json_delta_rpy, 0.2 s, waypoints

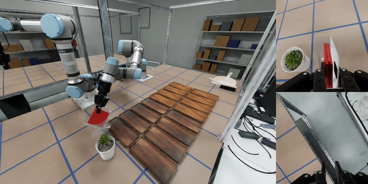R -286 -799 349, 0 -1 -100, -86 50 -1, 22. L 437 -496 180, 20 -57 -79, -97 0 -25, 21. Camera 958 -691 592, -61 62 -50, 72 70 0

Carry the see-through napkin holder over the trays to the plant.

{"right": {"position": {"x": 0.3, "y": 0.1, "z": 0.2}, "rotation": {"roll": -0.2, "pitch": 0.0, "yaw": 0.1}}, "left": {"position": {"x": 8.1, "y": -21.0, "z": -6.7}, "rotation": {"roll": -0.1, "pitch": 0.0, "yaw": 0.2}, "grip": 0.00}}
